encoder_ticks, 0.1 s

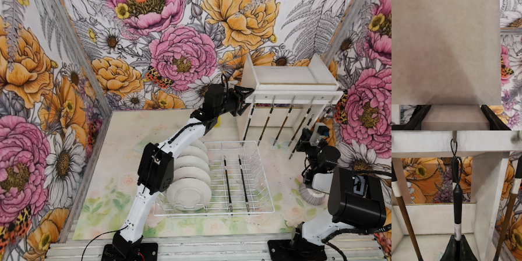R joints -22 91 28 66 -19 3, 412 -415 204, 100 -5 5, -5 -100 -2, 6. L joints -38 133 125 8 27 -90, 492 -166 333, 44 -90 -1, 1 -1 100, 59. Camera -137 63 868, 65 -1 -76, -2 -100 -1
1794,3085,2371,2793,1828,2078,6,1619,3567,3472,2135,2352,1020,59

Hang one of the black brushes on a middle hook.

1796,3081,2388,2838,1826,2088,0,1619,3567,3472,2135,2352,1020,47
